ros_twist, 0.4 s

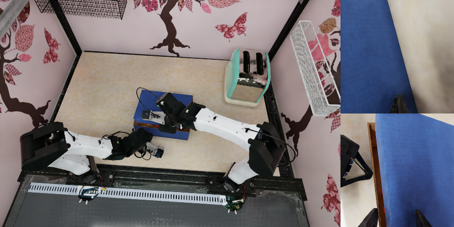R 217 10 143, 33 42 -85, 94 -9 32, 44. L 194 64 38, 65 -41 -65, -54 35 -76, 0. Camera -184 -35 915, 50 1 -87, 6 -100 2

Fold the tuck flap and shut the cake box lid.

right_twist: {linear: {x: -0.004, y: 0.001, z: -0.024}, angular: {x: -0.03, y: -0.01, z: -0.02}}
right_gripper: {position: 0.044}
left_twist: {linear: {x: 0.000, y: 0.000, z: 0.000}, angular: {x: 0.00, y: 0.00, z: 0.00}}
left_gripper: {position: 0.000}
